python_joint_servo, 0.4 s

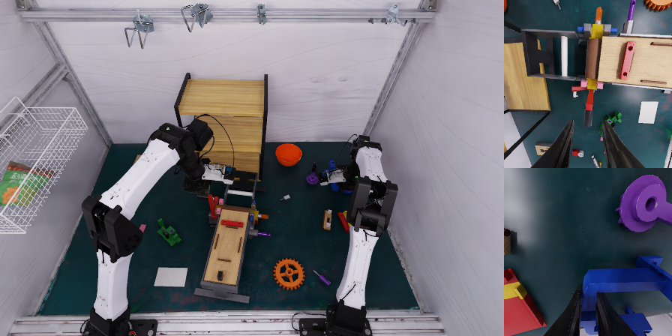R joints -16 141 126 -70 -8 -108, 486 -422 33, 12 10 -99, 99 2 13, 19. L joints -29 121 130 -89 9 66, 364 74 199, 8 -21 -97, -99 9 -10, 39. Camera -139 -67 873, 66 0 -75, -1 -100 0
right.servo_j([-0.281, 2.468, 2.206, -1.221, -0.136, -1.879])
right.gripper.move(0.019)
left.servo_j([-0.514, 2.115, 2.260, -1.545, 0.151, 1.144])
left.gripper.move(0.039)

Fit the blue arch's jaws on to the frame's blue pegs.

right.servo_j([-0.267, 2.437, 2.319, -1.354, -0.110, -1.804])
right.gripper.move(0.000)
left.servo_j([-0.432, 2.123, 2.262, -1.423, 0.417, 0.478])
left.gripper.move(0.040)
